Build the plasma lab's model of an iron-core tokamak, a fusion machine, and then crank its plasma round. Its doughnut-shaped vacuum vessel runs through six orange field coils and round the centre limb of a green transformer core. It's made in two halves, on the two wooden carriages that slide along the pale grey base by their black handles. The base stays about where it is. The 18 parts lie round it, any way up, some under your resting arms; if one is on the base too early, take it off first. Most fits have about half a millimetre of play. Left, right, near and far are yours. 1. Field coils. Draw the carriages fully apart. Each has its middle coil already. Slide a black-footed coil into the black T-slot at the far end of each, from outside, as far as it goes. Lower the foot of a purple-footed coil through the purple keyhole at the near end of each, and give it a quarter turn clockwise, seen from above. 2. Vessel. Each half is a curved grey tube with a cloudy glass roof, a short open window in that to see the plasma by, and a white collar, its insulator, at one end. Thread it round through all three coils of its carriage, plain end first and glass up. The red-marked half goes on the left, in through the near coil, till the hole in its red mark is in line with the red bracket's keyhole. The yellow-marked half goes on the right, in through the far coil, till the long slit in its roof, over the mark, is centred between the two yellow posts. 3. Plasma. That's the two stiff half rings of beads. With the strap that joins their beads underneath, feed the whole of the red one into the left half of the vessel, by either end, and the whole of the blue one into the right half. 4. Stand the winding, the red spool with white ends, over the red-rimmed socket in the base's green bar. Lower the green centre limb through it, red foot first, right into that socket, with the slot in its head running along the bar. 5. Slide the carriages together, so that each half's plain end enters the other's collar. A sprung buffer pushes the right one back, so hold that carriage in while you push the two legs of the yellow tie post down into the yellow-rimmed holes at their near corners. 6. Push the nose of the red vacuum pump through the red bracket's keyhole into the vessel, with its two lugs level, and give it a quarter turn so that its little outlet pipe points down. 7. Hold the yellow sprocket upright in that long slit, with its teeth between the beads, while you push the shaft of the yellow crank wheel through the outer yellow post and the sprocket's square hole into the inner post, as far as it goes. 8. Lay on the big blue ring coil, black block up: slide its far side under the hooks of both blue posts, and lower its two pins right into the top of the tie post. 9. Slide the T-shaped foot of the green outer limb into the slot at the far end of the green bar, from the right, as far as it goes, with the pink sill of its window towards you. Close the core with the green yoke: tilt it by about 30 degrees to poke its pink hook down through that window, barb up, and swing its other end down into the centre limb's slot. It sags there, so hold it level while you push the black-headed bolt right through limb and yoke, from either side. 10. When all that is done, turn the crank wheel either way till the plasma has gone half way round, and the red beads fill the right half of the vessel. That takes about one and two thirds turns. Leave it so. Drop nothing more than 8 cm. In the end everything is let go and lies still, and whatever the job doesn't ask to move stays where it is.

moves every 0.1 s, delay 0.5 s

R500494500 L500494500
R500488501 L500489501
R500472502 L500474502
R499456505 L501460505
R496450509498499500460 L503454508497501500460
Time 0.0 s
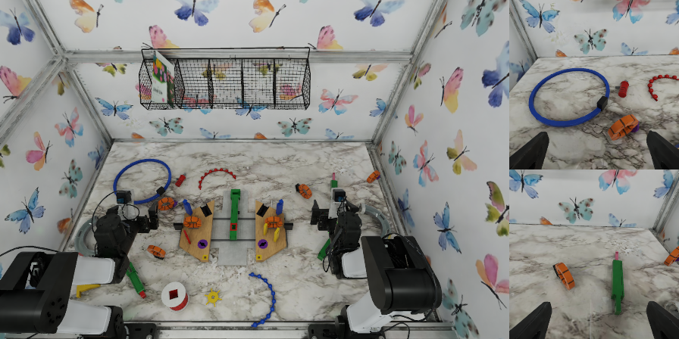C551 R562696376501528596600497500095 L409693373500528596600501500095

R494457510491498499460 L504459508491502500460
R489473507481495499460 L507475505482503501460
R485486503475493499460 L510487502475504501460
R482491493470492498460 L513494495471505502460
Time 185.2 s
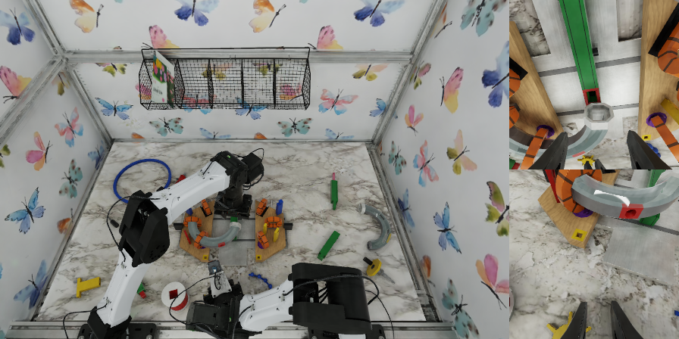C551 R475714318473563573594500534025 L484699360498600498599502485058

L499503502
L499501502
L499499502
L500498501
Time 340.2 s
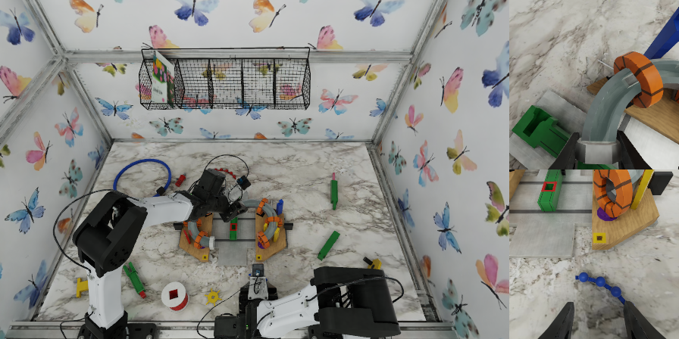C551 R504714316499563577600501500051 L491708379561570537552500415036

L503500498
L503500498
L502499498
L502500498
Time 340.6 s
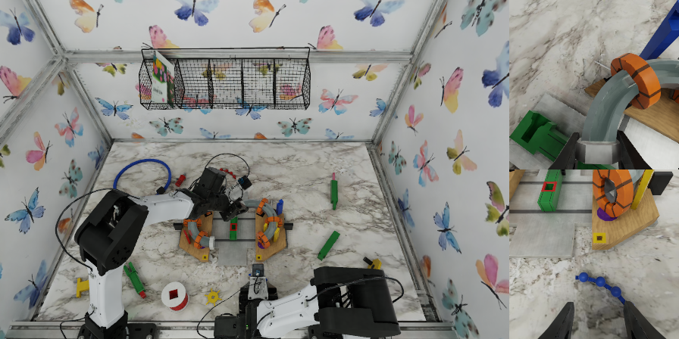C551 R504714316499563577600501500051 L491708379562570535549500413036

L502499498500502500500
L502499498500503500500
L504499499500505500500
L506498499500507500500
L507498499500509500500
L509498500500511500500
L510498500501512499500
L511498500502513499500
L511498500503512498500
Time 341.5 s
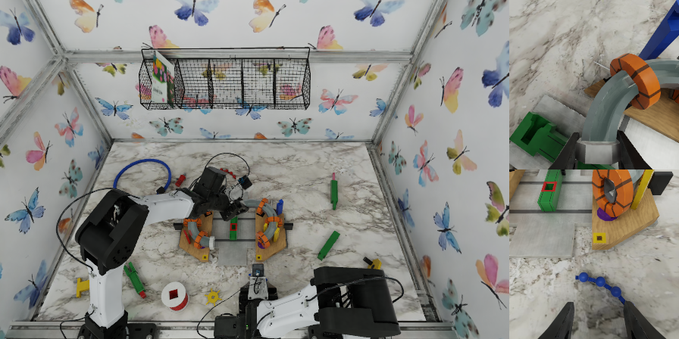C551 R504714316499564577600501500051 L492708379562571533547499412036

L511499500504511497500
L511498500504511497500
L511498500504511497500
L511498500504510497500
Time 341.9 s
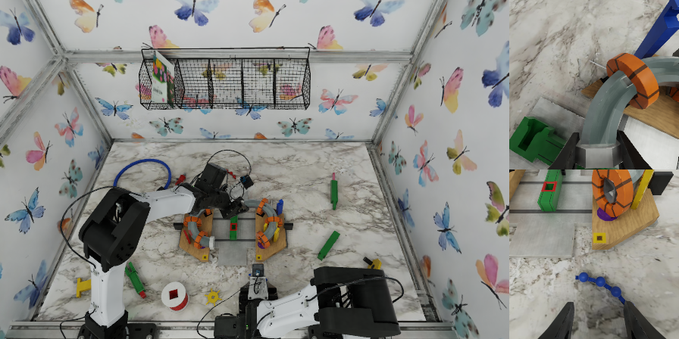C551 R504714316499564577600501500051 L492708379563573527542498409037

L511498500505508497500
L511498500505507497500
L511497500505507497500
L510497500505507497500
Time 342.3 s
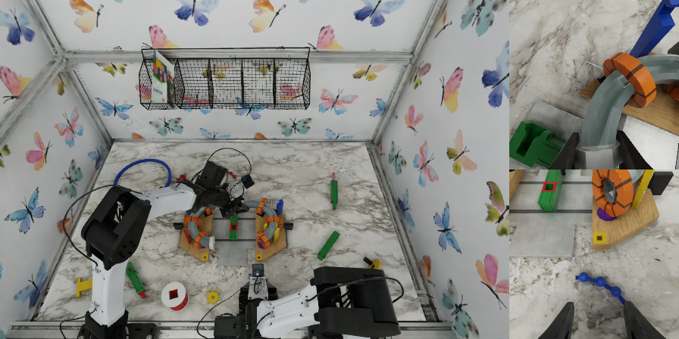C551 R504714316499564577600501500051 L492708379564573523538497407038

L510497500505506497500
L510497500505506497500
L510497501505506497500
L508497499505502497500
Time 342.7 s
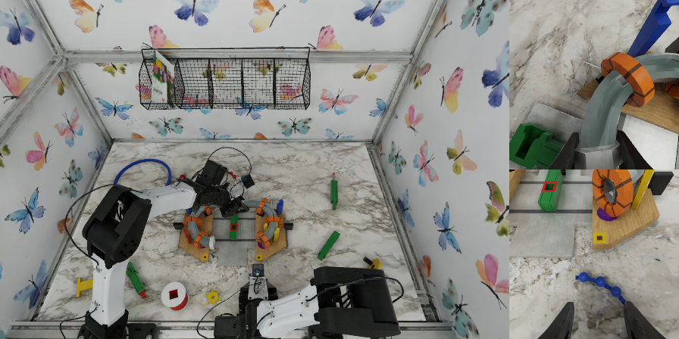C551 R504714316499564577600501500051 L493708379564573522536497407037

L505497498504497497500
L503497496504493497500
L502497496504492498500
L500497496503491499500
L499497495502491501500
L498497495501491501500
L496497494501490502500
L496497494500492501500
L496497494500494502500
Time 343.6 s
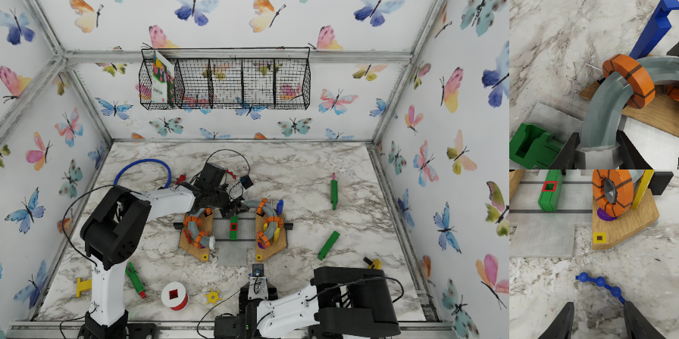C551 R504714316499564577600501500051 L493708379566570527540498408037

L497497495500495502500
L497497495500496502500
L497497494500496502500
L497497494500497502500
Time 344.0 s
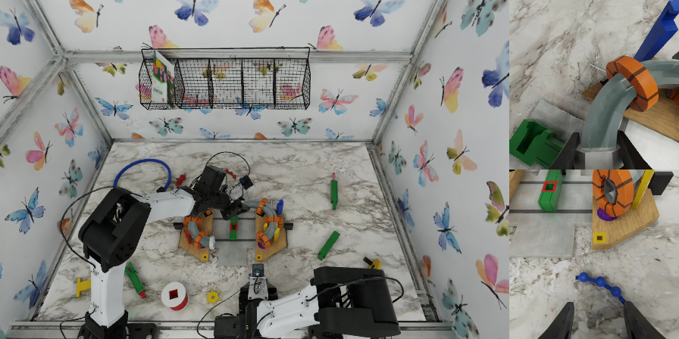C551 R504714316499564577600501500051 L493708379565570531544499410037

L497497495500497501500
L498497497
L498498497
L499499497
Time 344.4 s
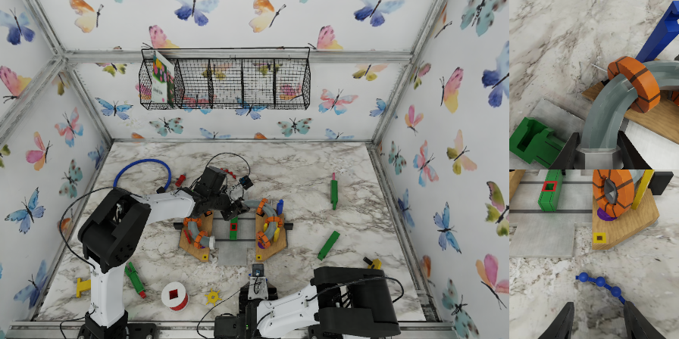C551 R504714316499564577600501500051 L493708379564570532546499411037

L499499497
L499499497
L499499497
L498499497
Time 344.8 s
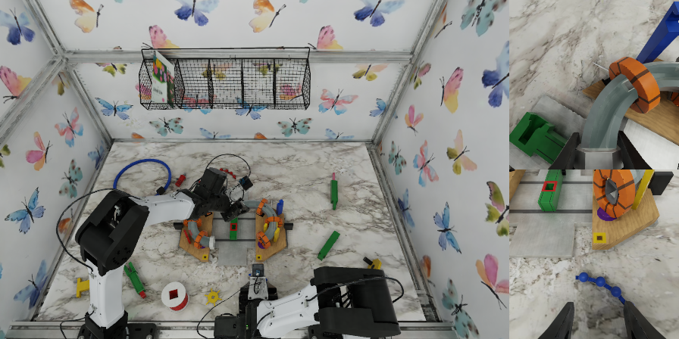C551 R504714316499564577600501500051 L492708379562570535549500413037

L497499497
L499499497499503501500
L501498498499506501500
L504498499499509501500
L506498500499512501500
L509499500499514500500
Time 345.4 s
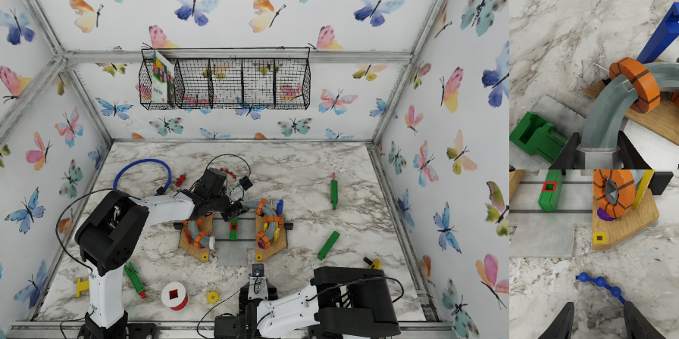C551 R504714316499564577600501500051 L492708379562570536549500413036

L511499500499516499500
L511500499500516497500
L510500499500515497500
L509500498501514496500
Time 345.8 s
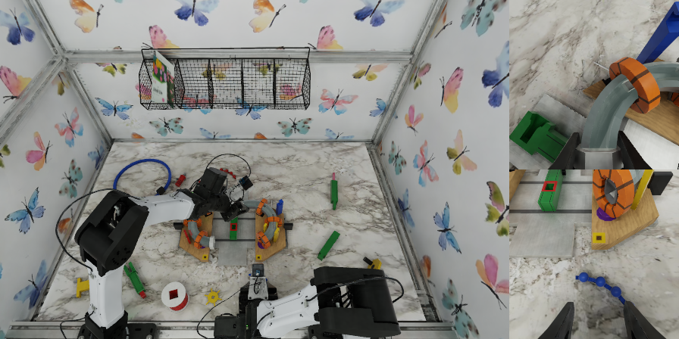C551 R504714316499564577600501500051 L492708379561571535549501413036

L508500498500513496500
L509499498500514496500
L510499499500515496500
L509499498500514496500
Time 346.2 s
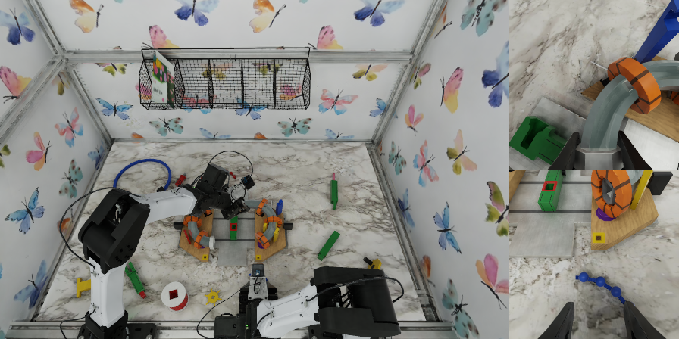C551 R504714316499564577600501500051 L493708379561573531544501410037

L509499498501512496500
L508499498501511496500
L507499498501510496500
L507499498500510496500
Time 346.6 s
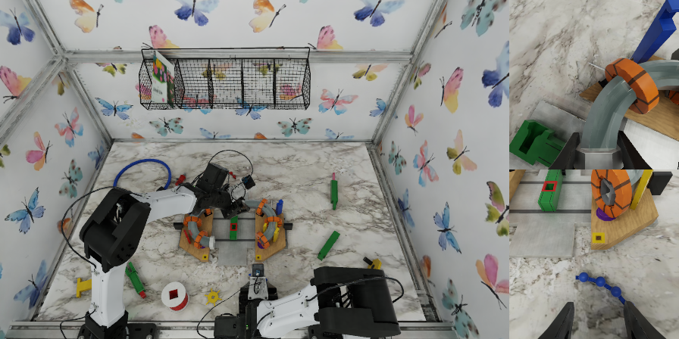C551 R504714316499564577600501500051 L493708379562573528540501409037

L507499498500509497500
L506499498500507497500
L505499498500505497500
L504498498500504497500
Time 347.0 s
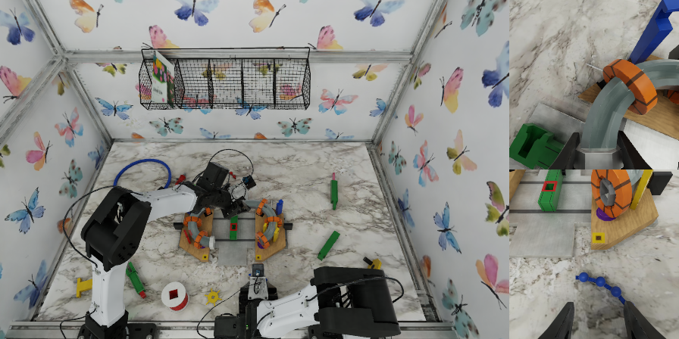C551 R504714316499564577600501500051 L494708379563573526538501408037

L504499498500502498500
L504499498
L504499498
L504499499
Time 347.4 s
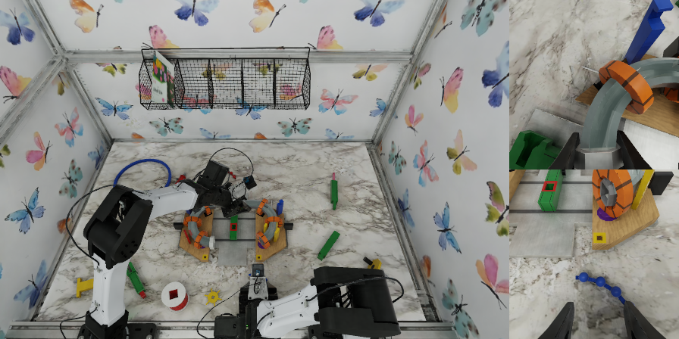C551 R504714316499564577600501500051 L494708379566572523533500406037

L502499499500498499500
L500499499500495499500
L499499499500493499500
L498499499500492499500
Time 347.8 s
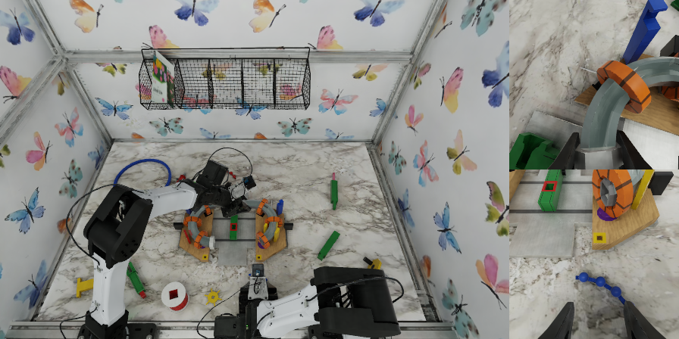C551 R504714316499564577600501500051 L494708379567571522531500405037

L497498499500491500500
L496498499500489501500
L496498499499490501500
L496498499499490502500
L496498499499491502500
L496498499499491502500
L496498499499491502500
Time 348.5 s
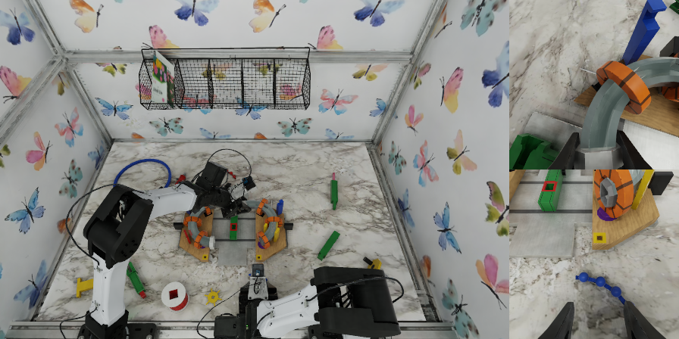C551 R504714316499564577600501500051 L494708379568569523532500405037

L496498499499491503500
L496498499499491503500
L496498499499491503500
L495498498499492503500
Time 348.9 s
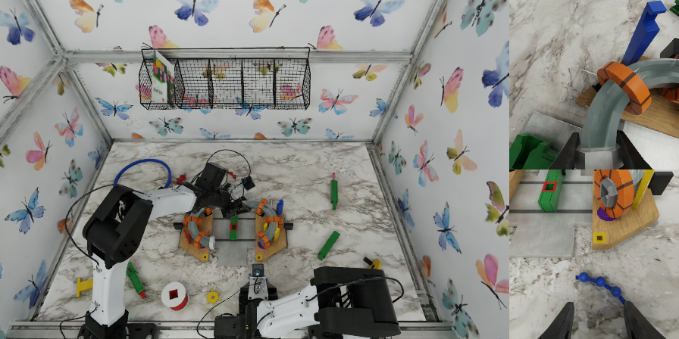C551 R504714316499564577600501500051 L495708379569569524533500406037

L494498498499492503500
L496497499499493503500
L497497499499495503500
L500496500499497503500
L502496500499500503500
L503497500499501503500
L504499500499501502500
L503500499
L502500499
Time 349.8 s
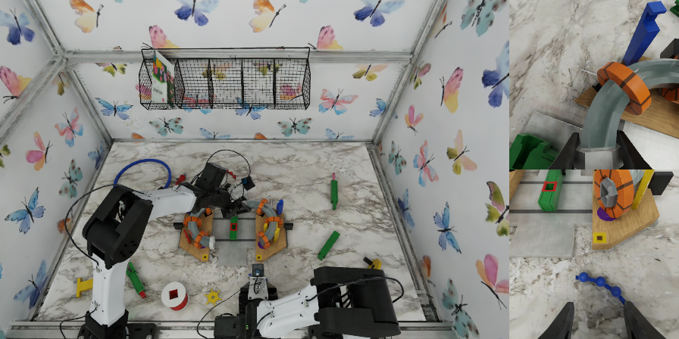C551 R504714316499564577600501500051 L495708379569569524532500405037

hold
L501499499
hold
hold
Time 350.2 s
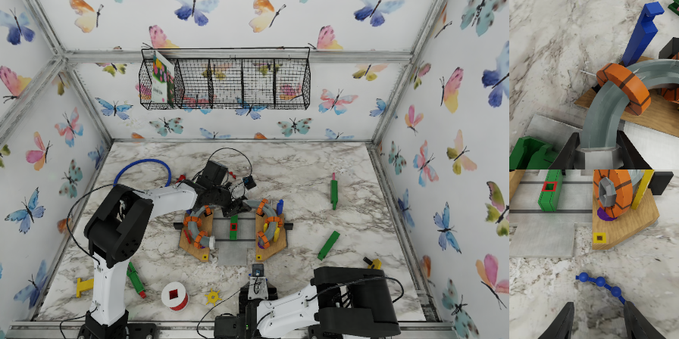C551 R504714316499564577600501500051 L495708380568570522530500405037

hold
hold
L501499498
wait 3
L500500500
L499500501
L501499501499502501500
L503498501499504501500
L505498501499507501500
L507498502499507501500
L507499502499507501500
L507499502499506501500
L504500501499504502500
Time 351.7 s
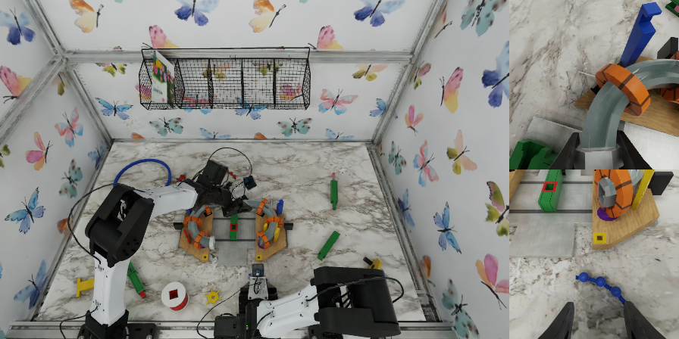C551 R504714315499564577600501500051 L496708380569570520527500404037

L502500502499502502500
L499501502
L497501502
L497500502499498502500
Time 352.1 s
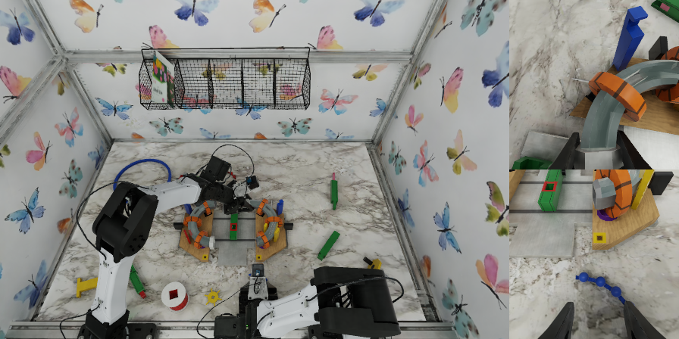C551 R504714315499564577600501500051 L498708380571569511515501401037

L497499502499499502500
L499499502499502502500
L501498502499504502500
L501499502499504503500
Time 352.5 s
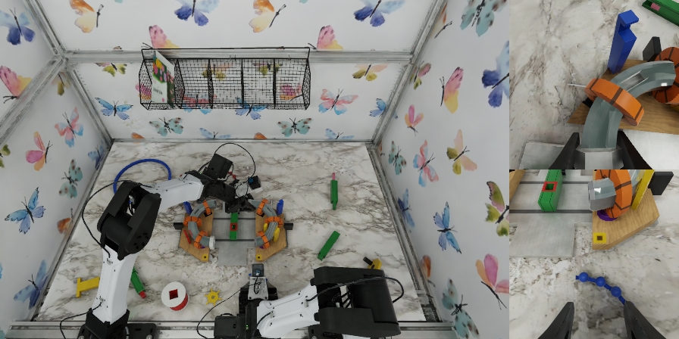C551 R504714315499564577600501500051 L499708380572569508510501401037

L501499502499503503500
L499500502
L498500502499498503500
L497499502499497503500
